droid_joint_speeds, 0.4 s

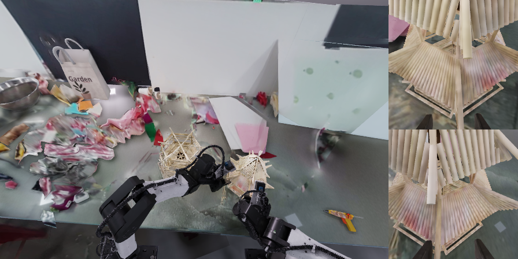R joints 54 47 23 -32 53 46, 218 -212 116, 84 -21 -50, -21 -98 7, 42. L joints -45 103 58 9 23 14, 292 -108 106, 25 -80 -54, -95 -31 2, 40. Camera -51 44 849, 64 0 -77, 3 -100 2

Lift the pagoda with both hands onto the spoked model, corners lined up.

[-0.06, 0.01, -0.01, 0.08, -0.03, -0.07, 0.56, -0.01, 0.03, 0.02, 0.01, -0.02, 0.01, 0.56]
